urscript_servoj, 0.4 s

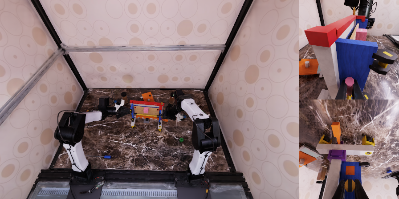R joints 10 105 82 -55 -31 108, 363 -157 123, 9 53 -84, -99 11 -4, 14. L joints -9 112 60 16 74 32, 389 85 147, 9 -98 -15, -99 -10 2, 11. Camera -121 -72 885, 64 2 -77, 2 -100 -1
servoj([0.1665, 1.8373, 1.4378, -0.9670, -0.5333, 1.8840]) # right
rq_move(217) # right
servoj([-0.1601, 1.9469, 1.0554, 0.2879, 1.2893, 0.5619]) # left
rq_move(226) # left

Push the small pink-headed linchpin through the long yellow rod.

rq_move(221) # right
servoj([-0.1603, 1.9648, 1.0462, 0.2952, 1.2900, 0.5708]) # left
rq_move(255) # left
